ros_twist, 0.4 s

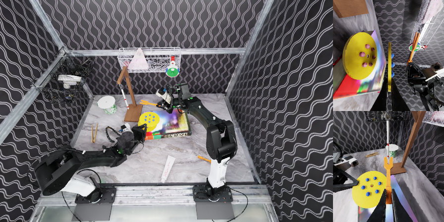R 430 -22 234, 26 87 -43, 96 -29 0, 12. L 327 57 166, 90 -40 -18, 16 -8 98, 5. Camera -126 -70 867, 63 0 -78, -1 -100 -1

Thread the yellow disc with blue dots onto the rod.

right_twist: {linear: {x: 0.000, y: 0.000, z: 0.000}, angular: {x: 0.00, y: 0.00, z: 0.00}}
right_gripper: {position: 0.000}
left_twist: {linear: {x: 0.010, y: 0.112, z: 0.006}, angular: {x: 0.00, y: 0.01, z: -0.11}}
left_gripper: {position: 0.000}
